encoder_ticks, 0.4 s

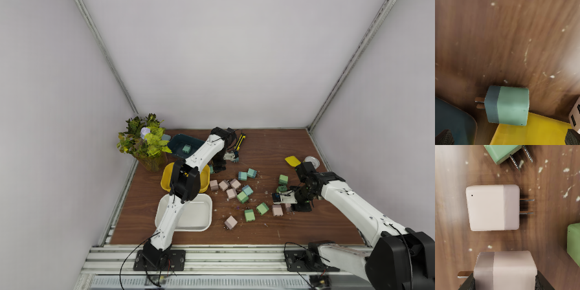R joints 6 74 49 -61 -7 -82, 201 -259 67, 2 13 -99, 100 -3 1, 45. L joints -33 142 137 -87 -13 41, 419 89 68, 7 21 -97, -95 -27 -13, 88. Camera -49 58 799, 64 2 -77, 0 -100 -2
2119,2891,2600,1350,1967,1117,45,1677,3667,3608,1055,1904,2519,88

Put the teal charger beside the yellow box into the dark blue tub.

2119,2912,2597,1364,1958,1093,28,1685,3724,3717,988,1906,2537,89
